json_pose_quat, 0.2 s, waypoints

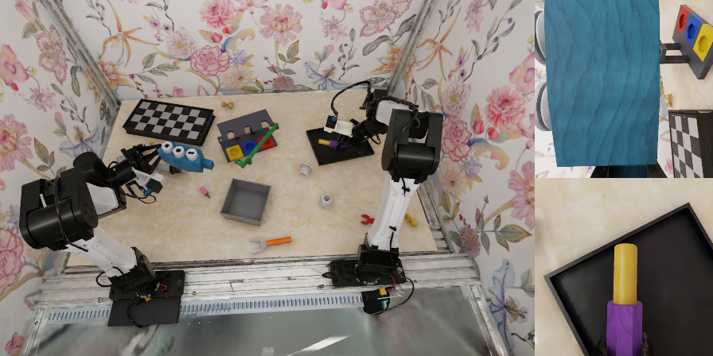R 427 -299 50, 23 47 -85, 94 -33 8, 22. L 346 270 175, 64 -77 -3, 0 4 -100, 25. Camera -183 -39 834, 53 0 -85, -5 -100 -3
{"right": {"position": [0.427, -0.299, 0.050], "rotation": [0.125, -0.781, -0.563, -0.241], "gripper": 0.022}, "left": {"position": [0.346, 0.270, 0.175], "rotation": [0.243, -0.236, 0.678, -0.652], "gripper": 0.025}}

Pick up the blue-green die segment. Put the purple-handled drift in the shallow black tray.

{"right": {"position": [0.426, -0.300, 0.050], "rotation": [0.127, -0.782, -0.562, -0.237], "gripper": 0.000}, "left": {"position": [0.342, 0.266, 0.172], "rotation": [0.219, -0.233, 0.681, -0.659], "gripper": 0.000}}
